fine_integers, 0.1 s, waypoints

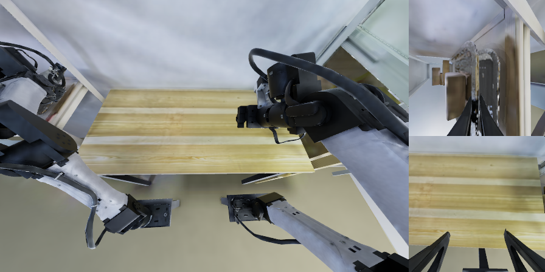R 293 -184 243, 56 0 -83, 0 -100 0, 91. L 491 658 208, 47 74 -49, -3 -54 -84, 10. Camera 56 3 567, 47 -5 -88, -5 -100 3
29262,-18379,24308,30027,-25,9235,9131,49051,65766,20797,-21037,3106,-5023,1001

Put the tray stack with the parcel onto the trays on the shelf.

29219,-18369,24295,29986,-76,9194,9101,48871,65765,19008,-21294,3230,-4790,2424
